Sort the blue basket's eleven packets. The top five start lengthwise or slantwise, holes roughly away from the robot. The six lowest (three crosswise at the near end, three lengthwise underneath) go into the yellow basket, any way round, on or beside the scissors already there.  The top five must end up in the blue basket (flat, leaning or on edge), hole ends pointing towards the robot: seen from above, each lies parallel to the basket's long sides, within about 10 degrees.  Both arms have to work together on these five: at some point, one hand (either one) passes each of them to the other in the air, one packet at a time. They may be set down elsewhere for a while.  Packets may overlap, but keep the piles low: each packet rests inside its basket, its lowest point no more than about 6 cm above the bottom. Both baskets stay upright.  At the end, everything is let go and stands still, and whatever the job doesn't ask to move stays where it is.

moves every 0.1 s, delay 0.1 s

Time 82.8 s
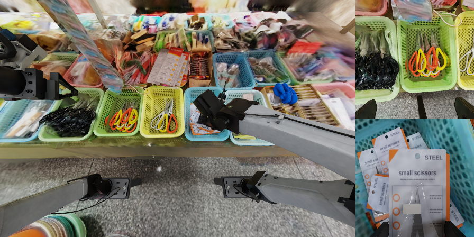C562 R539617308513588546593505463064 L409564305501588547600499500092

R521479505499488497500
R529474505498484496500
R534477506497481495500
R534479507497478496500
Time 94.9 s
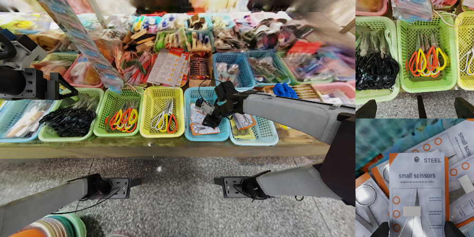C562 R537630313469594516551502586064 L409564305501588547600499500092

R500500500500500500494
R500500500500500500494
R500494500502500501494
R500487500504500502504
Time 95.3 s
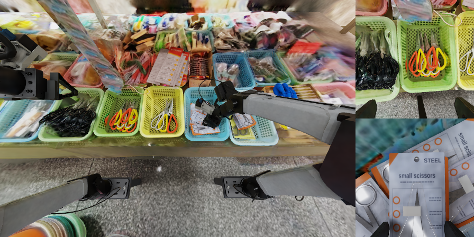C562 R537630313469594516551502586063 L409564305501588547600499500092

R500479500506500503500
R500472501509500504500
R499466503511500505500
R499464504511500506500
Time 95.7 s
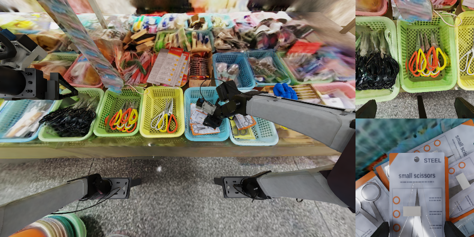C562 R537626313467592521551499586063 L409564305501588547600499500092

R499473504508500505500
R498482502505500504500
R497489500503500503500
R498489500502500503500
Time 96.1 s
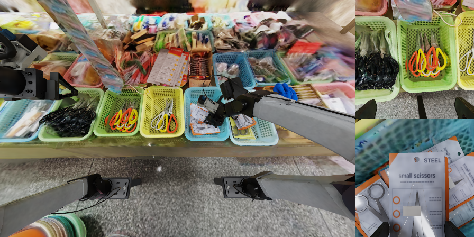C562 R537622313466591525551496586064 L409564305501588547600499500092

R498489501503500503500
R498488502503500503500
R498490502502500503500
R498493501
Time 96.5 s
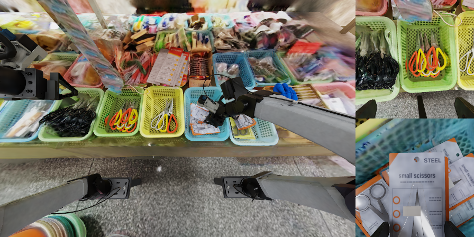C562 R537620313464590526551495586064 L409564305501588547600499500092

R499496501
R500497502
R500498502
R500498502
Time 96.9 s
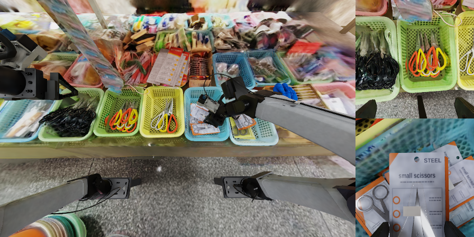C562 R536619313463589526550496586064 L409564305501588547600499500092

R501498502
R500498502
R500498503
R500498503
R500498502
R500498502
R500498502
R495488502501498500500
R490478501501496500500
R479466501501492501500
R470460500501489501500
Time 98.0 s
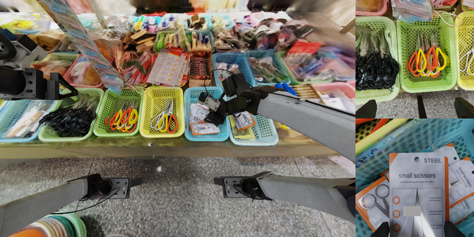C562 R536614313464590524550497587064 L409564305501588547600499500092

R458469498501486501500
R453484497501486501500
R453500494497486499500
R466509493495490498500
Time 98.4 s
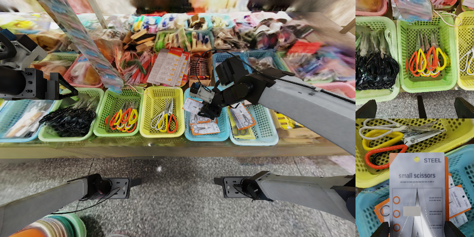C562 R522602313459588522537495593064 L409564305501588547600499500092

R465510495496491498500
R461509494497491498500
R454510494497489498500
R465511494496492498500
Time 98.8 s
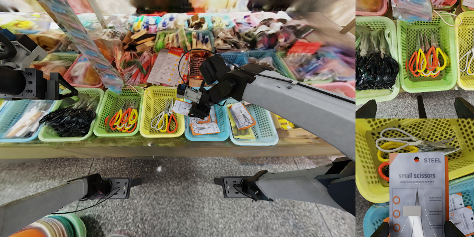C562 R510602312457589516527495596064 L409564305501588547600499500092

R466513495496492498500
R462513494497492498500
R454514493497490498500
R464514492496492497500
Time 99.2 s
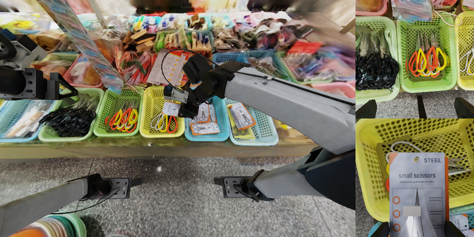C562 R498602311455589512518496598064 L409564305501588547600499500092

R470525493496492497500
R472535494497491498500
R469544494497489498500
R476537493497491498500
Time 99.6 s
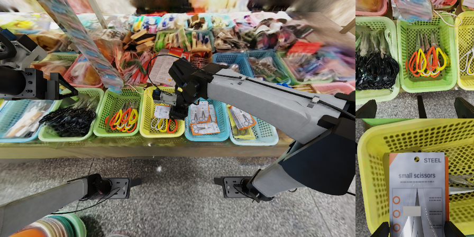C562 R490609311456589507511498599064 L409564305501588547600499500092

R482537493497492498500
R485535495499492499500
R487539494498492498500
R491540490497493497500
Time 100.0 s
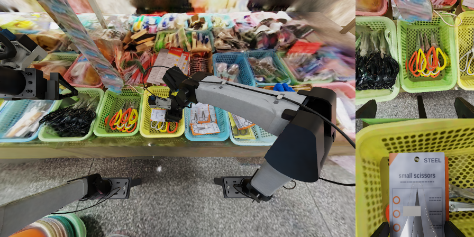C562 R485615312455589505505497600064 L409564305501588547600499500092

R494539488496494497500
R496537487496494497500
R497537485496494496500
R498537485495495495500
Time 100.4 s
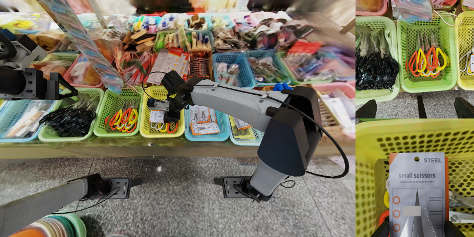C562 R484619312454589505503496600064 L409564305501588547600499500092

R498535485495495495500
R499534486496496496500
R499533487496496497500
R500532486496496496500
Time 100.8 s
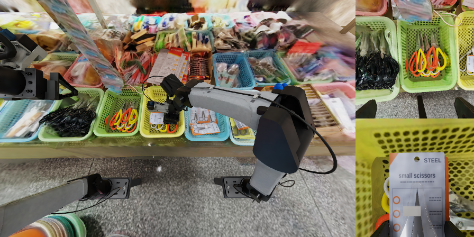C562 R483623312454589504501496600064 L409564305501588547600499500092

R501532485495496496500
R501530485496497496500
R501528485496497496500
R502526485495497496500
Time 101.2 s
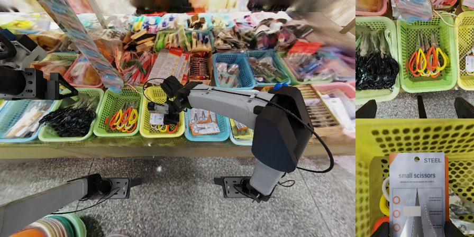C562 R483624312454589504501496600064 L409564305501588547600499500092

R502525486496497496500
R501524486496497496500
R502525486496497496500
R501521488496497496500
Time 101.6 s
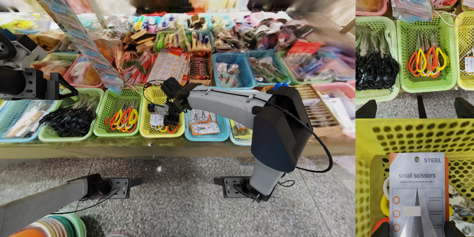C562 R483627310456590501500498600064 L409564305501588547600499500092

R501513493498498498500
R500504498
hold
hold
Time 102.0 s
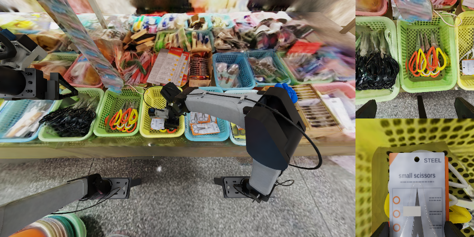C562 R483631309457590499498500600064 L409564305501588547600499500092

hold
R500500499500500500514
R500499500500500500513
R500499500500500500507
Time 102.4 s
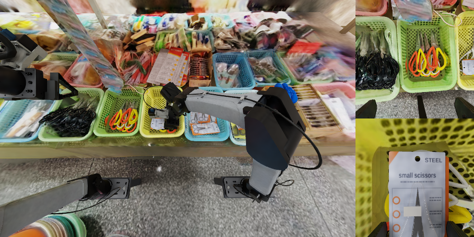C562 R483631308457590499498500600075 L409564305501588547600499500092

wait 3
R500494501
R500489501502500502500
R499480501503500503500
R499471501504500505500
R504464503504506505500
R510460505504512504500
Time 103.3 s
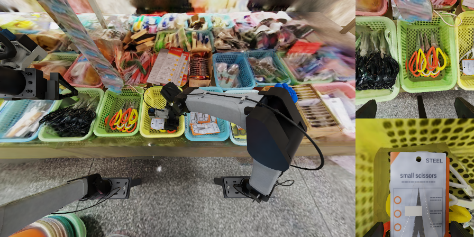C562 R483628308456590500498499600075 L409564305501588547600499500092

R516458508503519502500
R523459511503525500500
R527460513502528498500
R529460514502530498500
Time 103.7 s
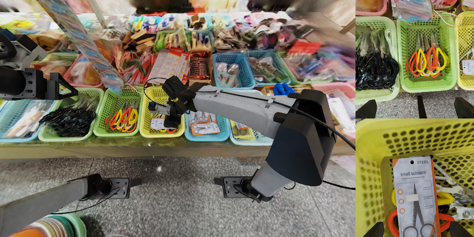C562 R486617308455589508514498599075 L409564305501588547600499500092

R531463516503531498500
R533464519503533499500
R538471520503533498500
R541478521503533498500
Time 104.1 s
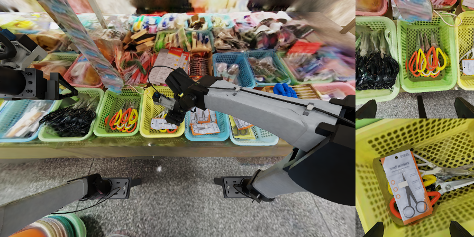C562 R493608311460589519539497592075 L409564305501588547600499500092

R545486520503533498500
R547490519502533497500
R547490520502533498500
R547489520503533498500
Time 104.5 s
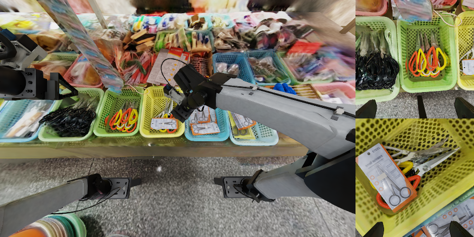C562 R503608316469590529563497578075 L409564305501588547600499500092

R548489518503533498500
R548489517503533498500
R547491517503532498500
R547493517503532497500
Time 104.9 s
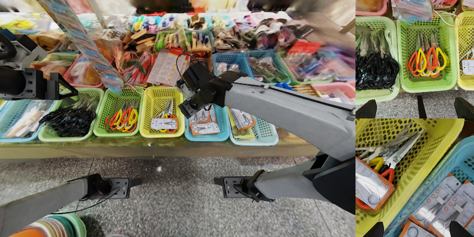C562 R514608320480591536582496558075 L409564305501588547600499500092

R544501515503532497500
R542509514503533497500
R538517512503532497500
R534518513504530498500
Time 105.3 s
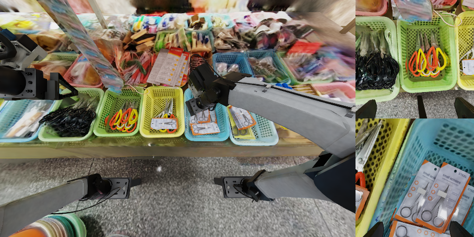C562 R524612323492592539594494534075 L409564305501588547600499500092

R529518511503525497500
R526518510502522497500
R524517510502520497500
R523514509502518497500
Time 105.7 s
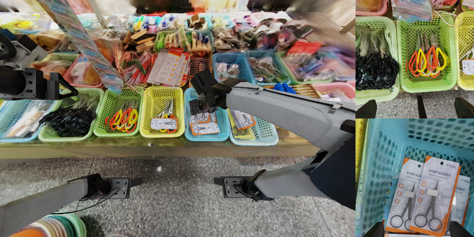C562 R528618325499592540599494516075 L409564305501588547600499500092

R522512508502516496500
R519508507502513496500
R518507508502512497500
R518507508502511497500
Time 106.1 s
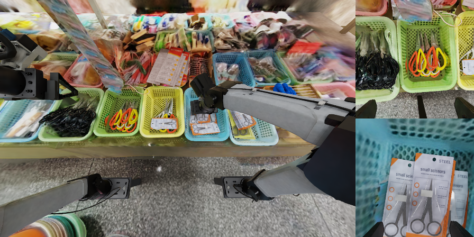C562 R531621325503592539600494507075 L409564305501588547600499500092

R519509507502511497500
R518509506502511496500
R517507506502510496500
R516504507502508496500
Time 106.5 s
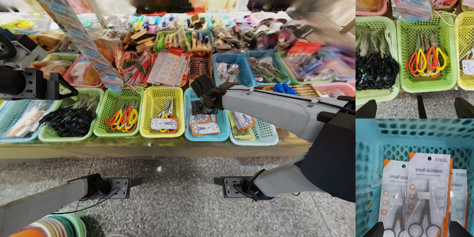C562 R532623326505592539600494502075 L409564305501588547600499500092

R515502506502507496500
R514501506503506496500
R514500506503506497500
R513500506502506497500
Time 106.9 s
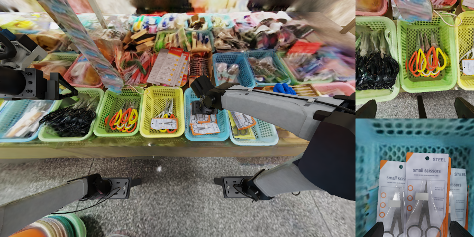C562 R532624326506592539600494500075 L409564305501588547600499500092

R513500505502506497500
R511500505502505497500
R507500503502503498500
R504500502
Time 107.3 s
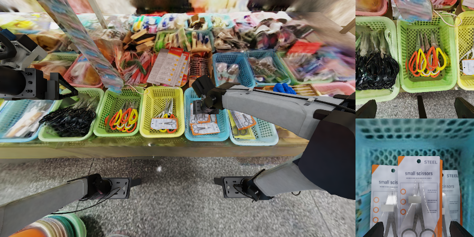C562 R535624327510591540600491496075 L409564305501588547600499500092

hold
hold
hold
hold
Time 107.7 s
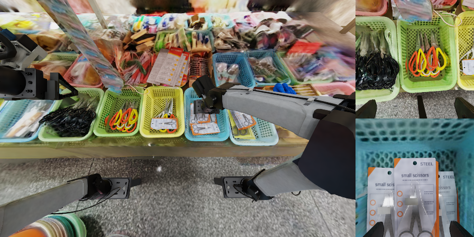C562 R536624328511591541599491495075 L409564305501588547600499500092

R501507500
R503512501
R504514500499500501500
R503513499
R500511499
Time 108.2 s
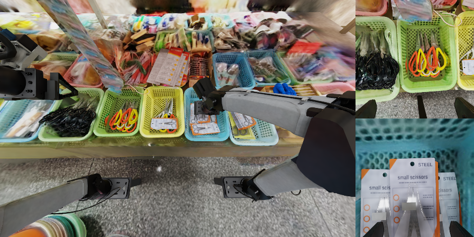C562 R537627328511590541599491493075 L409564305501588547600499500092

R498510498
R498510498
R498507498
R496507498
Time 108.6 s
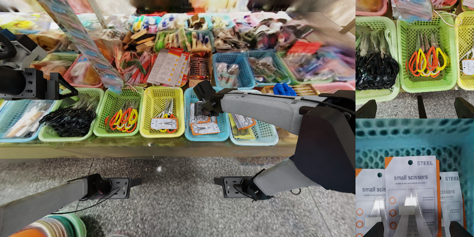C562 R538630328511590541599491493075 L409564305501588547600499500092

R495507498
R495506498
R496504497
R495502498
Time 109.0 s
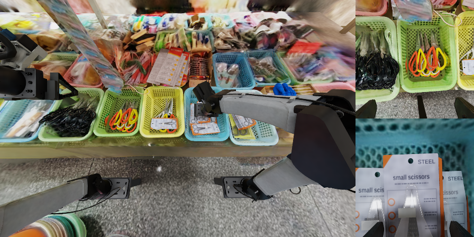C562 R538632328511591541599491493075 L409564305501588547600499500092

R495501498
R495500498
R495501498
R496501499
R497500499
R497500499
R498500499
hold
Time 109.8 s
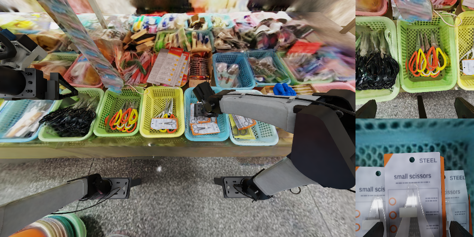C562 R537632328510591541599492493075 L409564305501588547600499500092

hold
hold
R500500500500499500494
R500500500500499500494
R500500500500499500488
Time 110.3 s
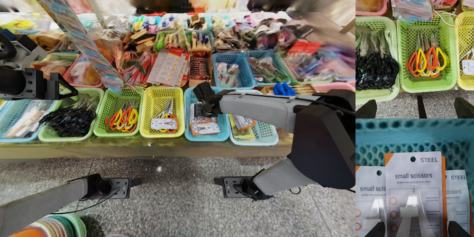C562 R537632328510591540600492494070 L409564305501588547600499500092

R500500500500500500488
R501500500500500500488
R501500500500500500488
R500500500500500500494
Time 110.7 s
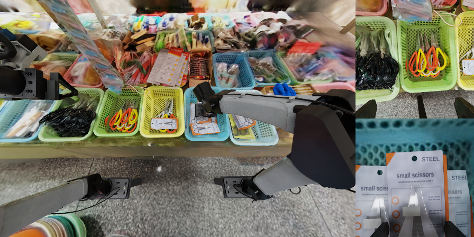C562 R537632328509591540600492494064 L409564305501588547600499500092

R500500500500500500494
R500493500502500501494
R500486500503500501504
R500479500505500502500
R500471501508500503500
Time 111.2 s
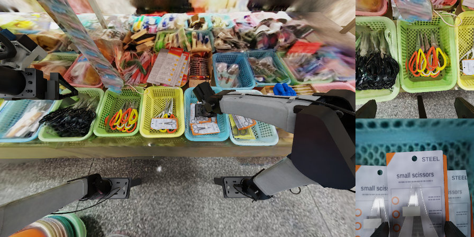C562 R537632328509591541600492494064 L409564305501588547600499500092

R500464502510500504500
R499460504511500504500
R499469504509500503500
R499479503506501501500
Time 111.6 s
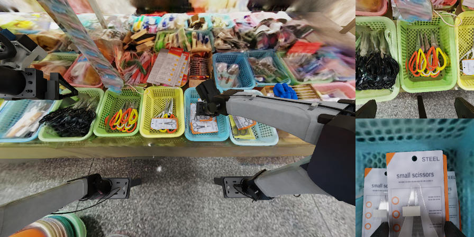C562 R537624328506588547600497494064 L409564305501588547600499500092

R500487502504501500500
R500488502504501500500
R500488502503501500500
R500488502503501500500
R500489502503501500500
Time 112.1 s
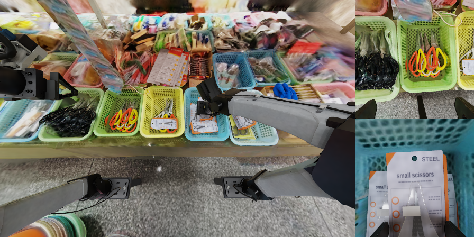C562 R537623328506588548600497494064 L409564305501588547600499500092

R499490502503500500500
R499493501
R500496501
hold
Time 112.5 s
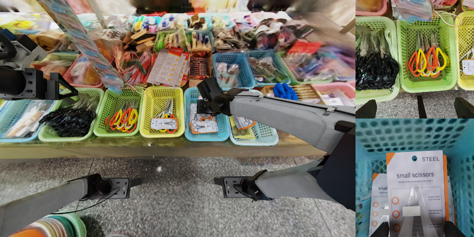C562 R537621328506586550600497494064 L409564305501588547600499500092

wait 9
R492491502
R485483503499500501500
R472471506499499502500
R465466508
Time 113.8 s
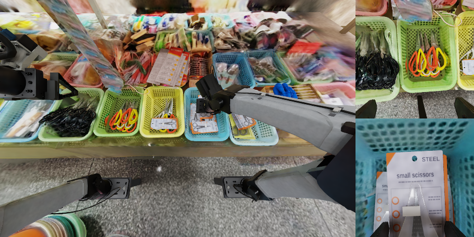C562 R534615328505587548600496495064 L409564305501588547600499500092

R460475509499500502500
R459488508497501501500
R460497507496501500500
R472503505497502499500
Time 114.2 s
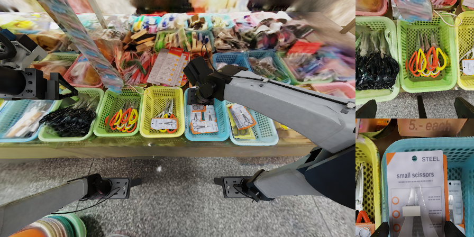C562 R521603329502588548600499498064 L409564305501588547600499500092

R470507506498502499500
R466510506497502499500
R458513508497502499500
R469515505497502499500
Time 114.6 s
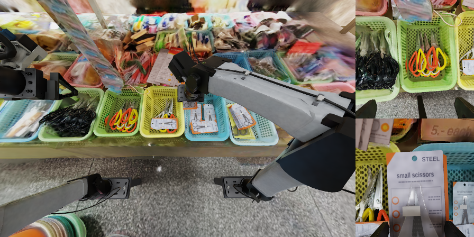C562 R509601331501588547600499499064 L409564305501588547600499500092

R469517506498502499500
R466519506498502499500
R458521508
R469523504497501498500
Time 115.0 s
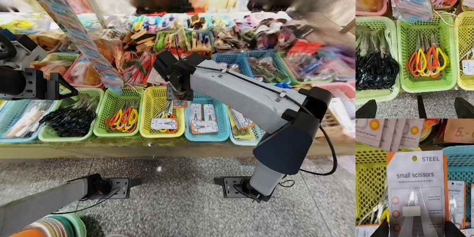C562 R498602333500589546600501499064 L409564305501588547600499500092

R475533504497502498500
R478540505497502498500
R474548505496501498500
R479542503497501498500
